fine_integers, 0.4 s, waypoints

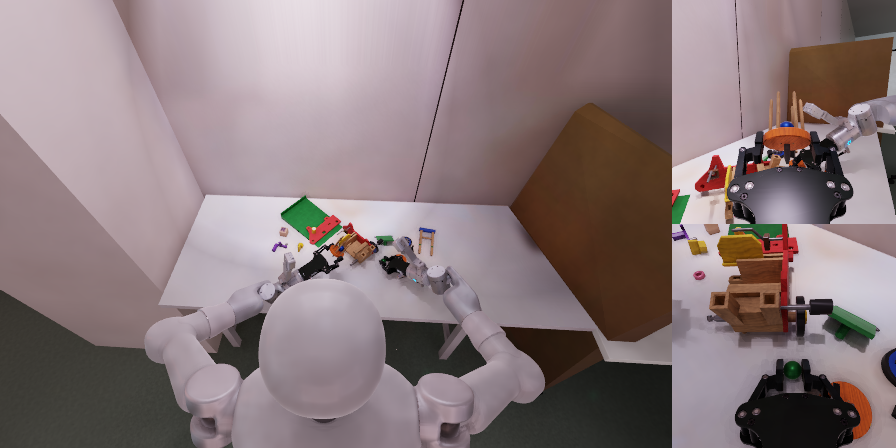R 582 -180 19, 61 61 -50, 71 -71 0, 21. L 505 11 179, 47 -81 34, -87 -50 1, 53. Camera -122 -31 1109, 63 4 -78, 4 -100 -1
58218,-18045,1948,-22452,-9293,-12936,2090,50504,1070,17931,12526,-7184,17808,5345

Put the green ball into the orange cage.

55773,-11295,16166,-21396,-5598,-10627,932,50476,1051,17907,12522,-7183,17808,4152
